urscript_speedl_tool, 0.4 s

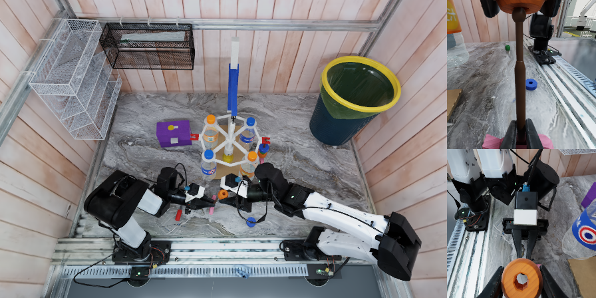R 5 768 273, -89 45 9, 11 3 99, 33. L -38 869 279, 98 15 -16, -16 -2 -99, 8. Camera 947, 1 86 50, 100 -1 0

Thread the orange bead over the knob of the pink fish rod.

speedl(in_tool([-0.002, 0.001, 0.000, 0.01, 0.00, 0.00]), a=5) # right
rq_move(255) # right
speedl(in_tool([0.000, -0.001, 0.000, 0.00, 0.00, 0.01]), a=5) # left
rq_move(255) # left
